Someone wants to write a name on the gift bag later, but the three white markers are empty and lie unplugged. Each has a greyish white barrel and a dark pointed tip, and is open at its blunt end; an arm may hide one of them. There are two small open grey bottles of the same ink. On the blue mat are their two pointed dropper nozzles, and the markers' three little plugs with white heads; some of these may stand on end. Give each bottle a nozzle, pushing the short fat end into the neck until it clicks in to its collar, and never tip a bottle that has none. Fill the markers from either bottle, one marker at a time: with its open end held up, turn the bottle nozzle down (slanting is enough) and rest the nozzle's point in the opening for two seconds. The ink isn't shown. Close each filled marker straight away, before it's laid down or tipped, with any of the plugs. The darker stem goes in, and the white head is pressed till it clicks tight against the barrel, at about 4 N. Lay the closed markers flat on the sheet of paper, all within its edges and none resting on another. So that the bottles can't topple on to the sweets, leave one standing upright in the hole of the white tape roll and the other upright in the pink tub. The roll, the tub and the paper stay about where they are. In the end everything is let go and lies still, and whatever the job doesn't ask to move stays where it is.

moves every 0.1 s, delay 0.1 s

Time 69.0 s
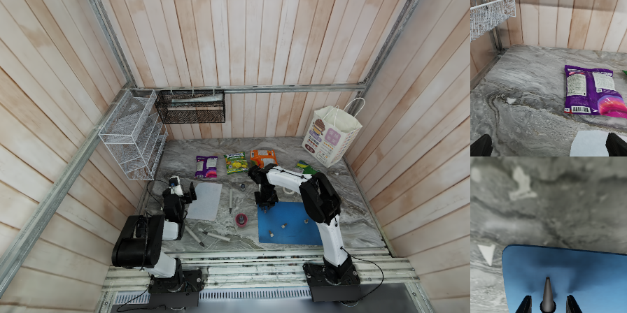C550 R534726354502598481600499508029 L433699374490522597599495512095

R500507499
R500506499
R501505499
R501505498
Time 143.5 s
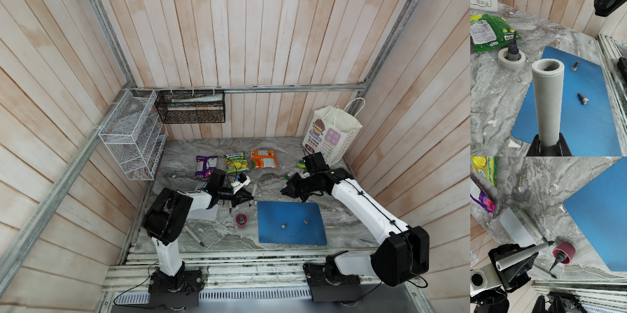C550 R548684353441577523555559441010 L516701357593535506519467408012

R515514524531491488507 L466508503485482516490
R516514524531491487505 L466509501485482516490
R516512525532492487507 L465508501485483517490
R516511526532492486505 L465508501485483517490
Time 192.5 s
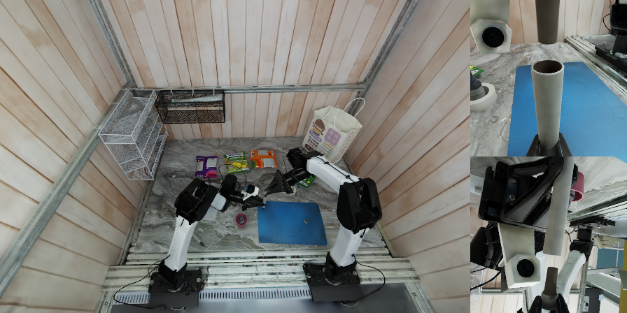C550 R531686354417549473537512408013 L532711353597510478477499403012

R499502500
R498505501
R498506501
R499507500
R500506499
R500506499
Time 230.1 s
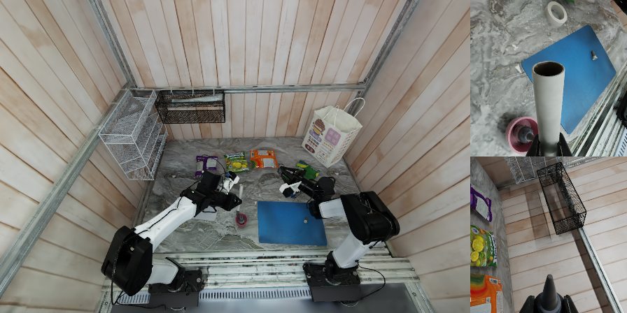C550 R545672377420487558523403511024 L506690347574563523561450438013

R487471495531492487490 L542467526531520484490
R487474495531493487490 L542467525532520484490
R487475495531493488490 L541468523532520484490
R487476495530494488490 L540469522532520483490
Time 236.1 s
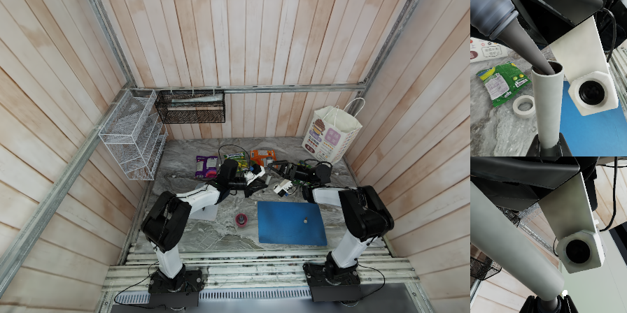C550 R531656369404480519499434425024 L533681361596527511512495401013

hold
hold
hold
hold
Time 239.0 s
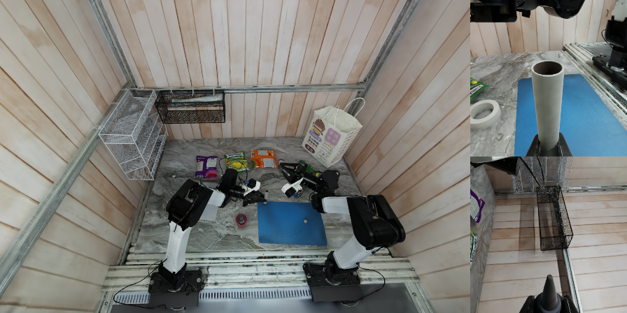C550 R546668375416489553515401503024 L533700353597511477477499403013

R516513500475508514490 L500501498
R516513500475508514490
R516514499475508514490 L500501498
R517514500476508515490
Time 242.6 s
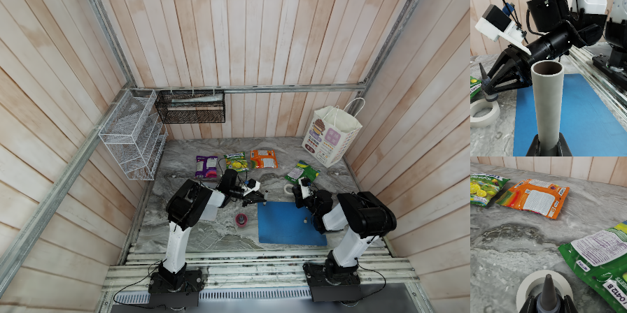C550 R571712377464534587592499538024 L533700353597511477477498403013

R498498499
hold
hold
hold
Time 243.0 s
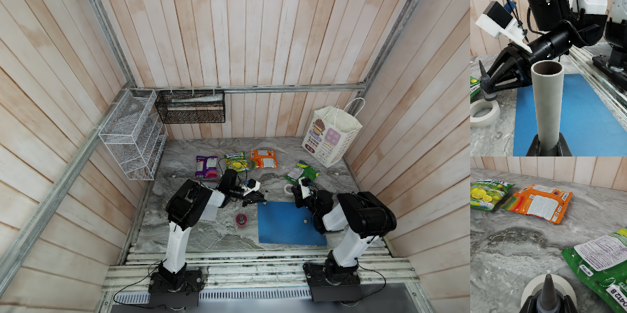C550 R570711377462532587592500540024 L533700353597511477477498403013

hold
hold
R498503508
R495505517
R496503517
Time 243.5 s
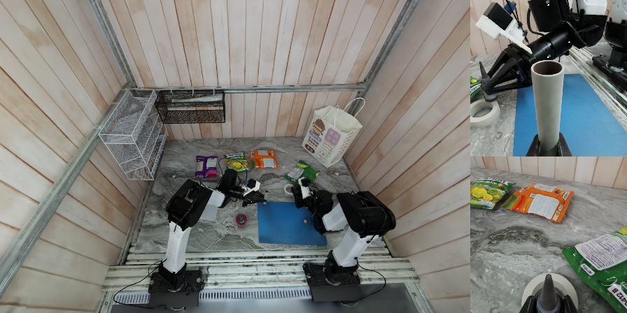C550 R570713378462534586592501540024 L533700353597511477477498403013

R495499517
R496498514
R497502512
R498503510
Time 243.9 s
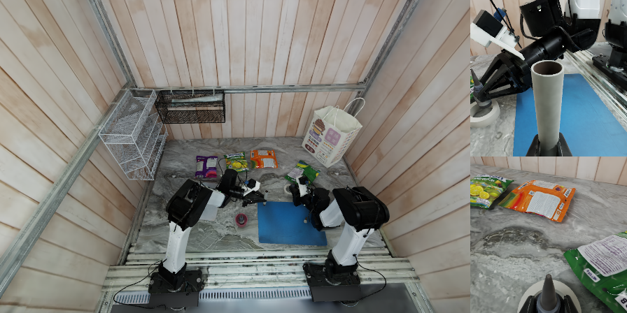C550 R569715381461534586591501541024 L533700353597511477477498403013

R499504507
R499504506
R499502507503501500490
R499499507503501500490
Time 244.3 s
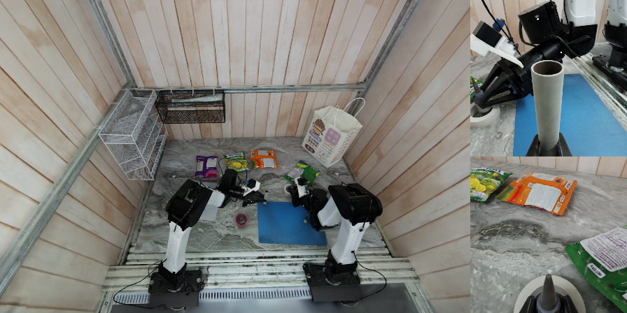C550 R568719381462536585591502540024 L533700353597511477477498403013

R499498507504501500490
R499499507504501500490
R499502506503501500490
R499500506503501500490
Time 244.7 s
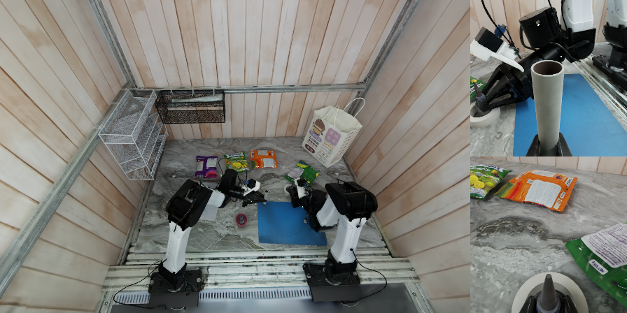C550 R568720381462534586591501540024 L533700353597511477477498403013

R500500505
R500500504
R500500504
R500500504
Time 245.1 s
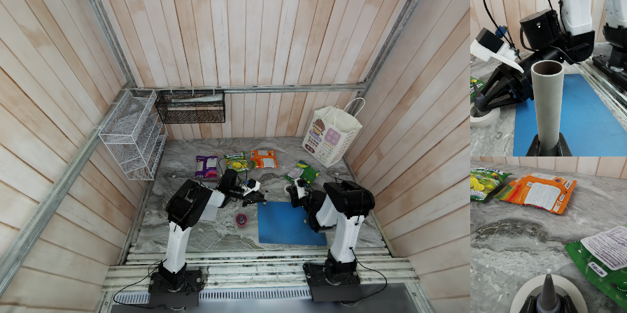C550 R568720382462533586592501540024 L533700353597511477477498403013

R499500504
R500500503
R500500502
hold
hold
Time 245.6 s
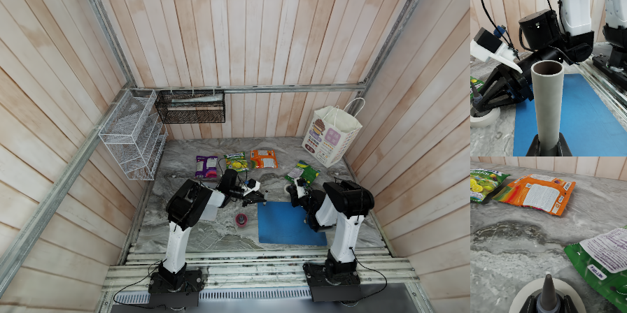C550 R568720382462532587592500540024 L533700353597511477477498403013

hold
hold
hold
hold
hold
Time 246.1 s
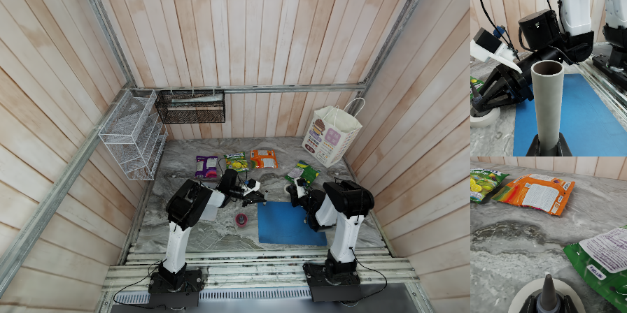C550 R568720382463533587592500540024 L533700353597511477477498403013

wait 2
R500500500500500500525
R499500500500500500525
R500500500500500500522
hold
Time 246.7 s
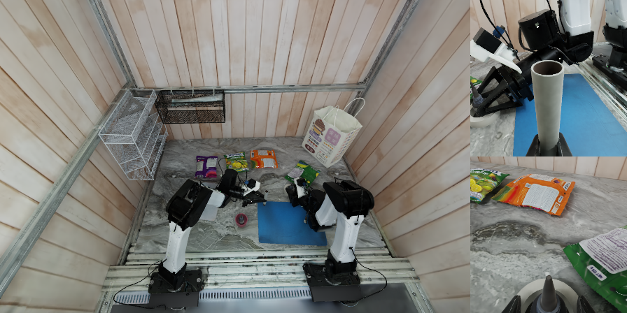C550 R568720383462532587592500540046 L533700353597511477477498403013

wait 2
R504491490
R507482481
R511477474493503503500
R511476474488505506500
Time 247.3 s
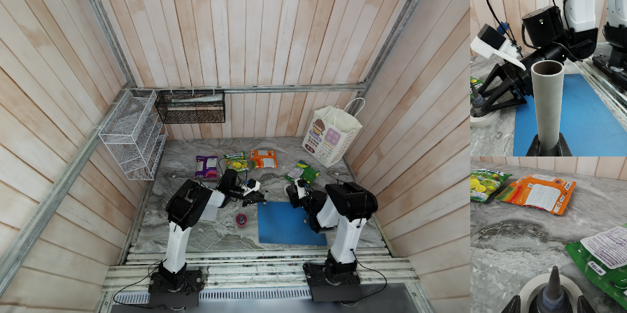C550 R569715379463532587592501539047 L533700353597511477477498403013

R507488475480508508500
R503507472473510509500
R499525468467512509500
R496531467466513508500
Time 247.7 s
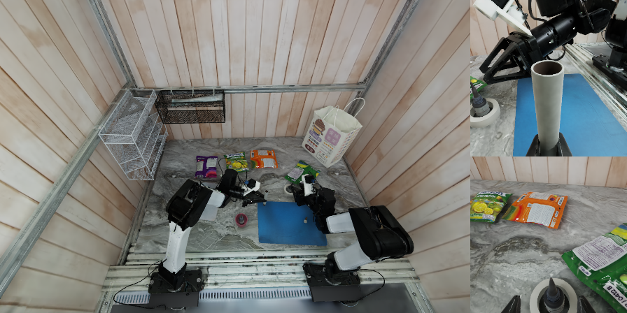C550 R570706374466539586594513531047 L533700353597511477477498403013

R498527467468515506500
R502521468471517505500
R507517467473519503500
R510516465474521501500
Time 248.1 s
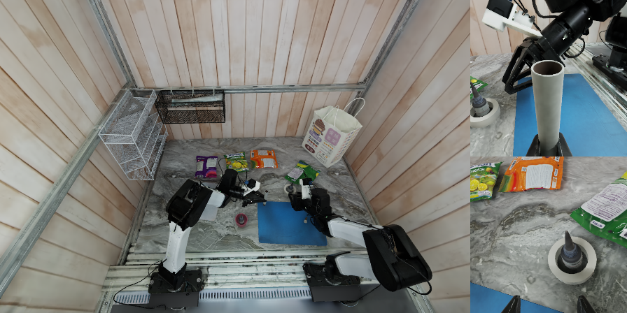C550 R567711365472559576595526515047 L533700353597511477477498403013

R513514463475522498500
R515512462476523496500
R519510462479525494500
R522509461481525492500
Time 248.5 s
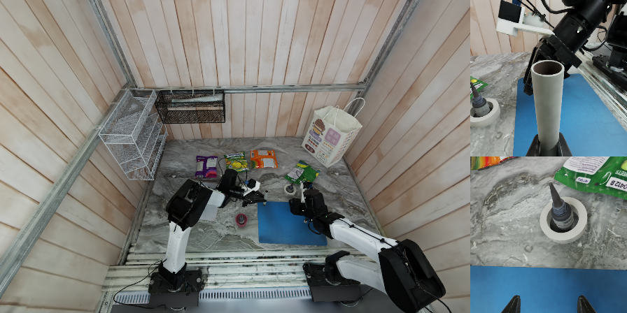C550 R568713356485574566596526493047 L533700353597511477477498403013

R524507462486526489496
R524504463490526486500
R525501466495525484489
R527498471499524484491
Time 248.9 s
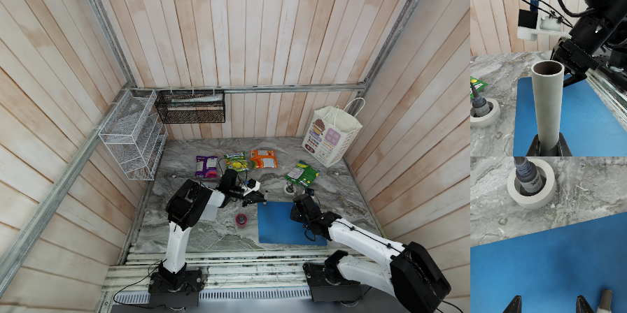C550 R570714345504582557595515472041 L533700353597511477477498403013

R529497476501522484495
R526497483501517487500
R523499489501513489495
R520501493502510492495
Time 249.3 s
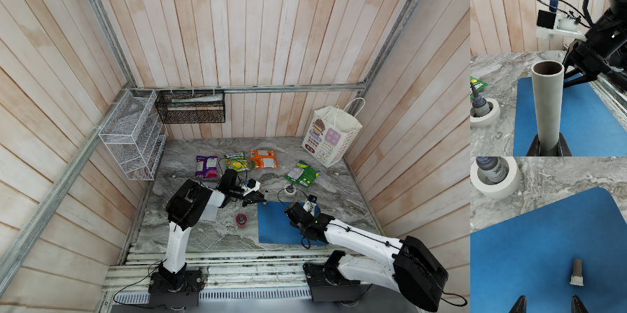C550 R574715339521581555591506458036 L533700353597511477477498403013

R517504495501507492500
R515505495501506493500
R515508493500505492500
R515509493500504493500
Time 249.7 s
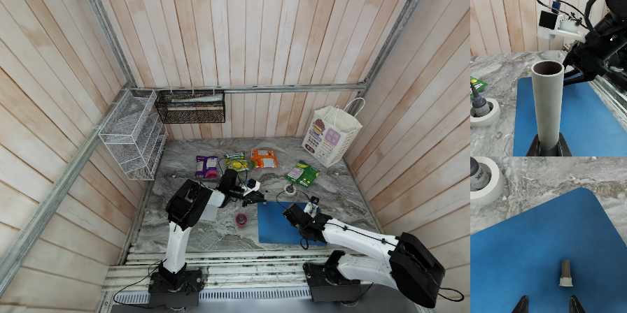C550 R576716339526579555588504453034 L533700353597511477477498403013

R514508493500503493500
R513504495500503494500
R511502496501502494500
R510501496500501495500
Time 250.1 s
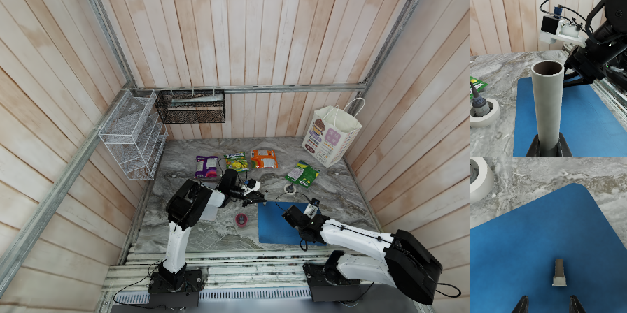C550 R577718338528579554587503451034 L533700353597511477477498403013

R510501496500501495500
R511501496500501494500
R510501496500501495500
R507500497499500496500
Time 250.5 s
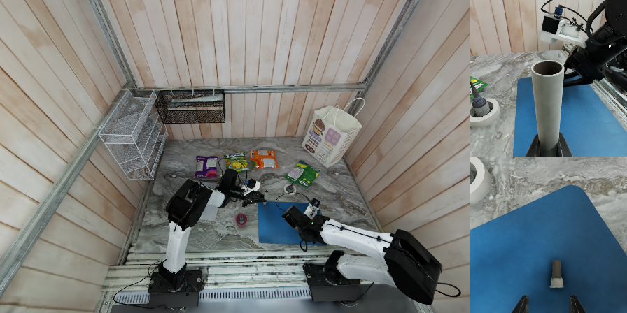C550 R578718338530578555587501450034 L533700353597511477477498403013

R504500498
R502500498
hold
hold
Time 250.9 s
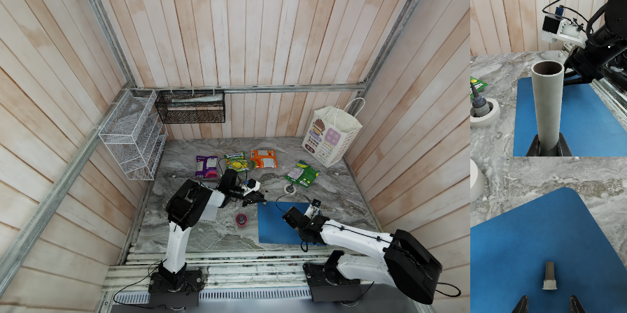C550 R579718337532577554587499450034 L533700353597511477477498403013

hold
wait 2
R500506502
R501512503
R502513503
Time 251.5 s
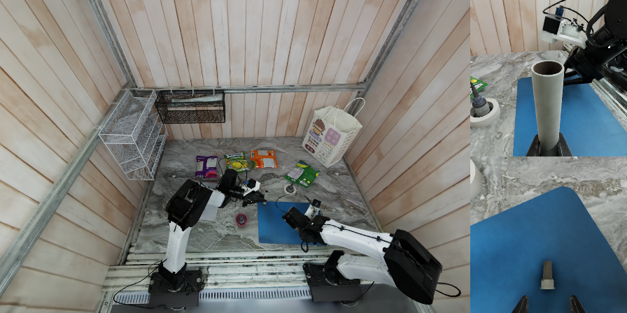C550 R580719337532578554587498451034 L533700353597511477477498403012

R500513505
R498510506
R498511506
R498510505
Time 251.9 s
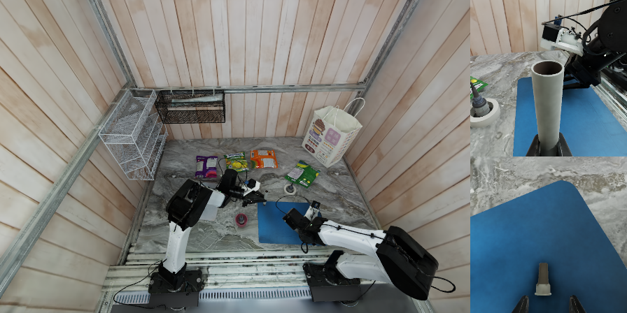C550 R581723337533577554587497451034 L533700353597511477477498403012

R498509505
R498509506
R498509506
R498508504
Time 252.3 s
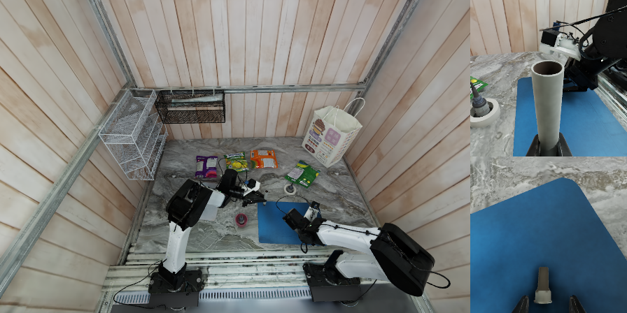C550 R581725338534577554587497451034 L533700353597511477477498403012

R497505503
R496503503
R497503502
R498503501
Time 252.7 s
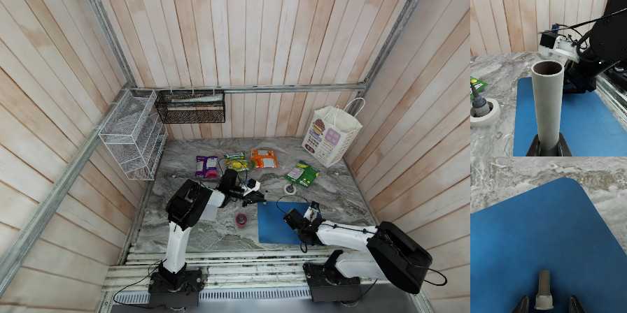C550 R581725338533577555587498451034 L533700353597511477477498403012

R498503501
R498503500
R498503500
R499502500
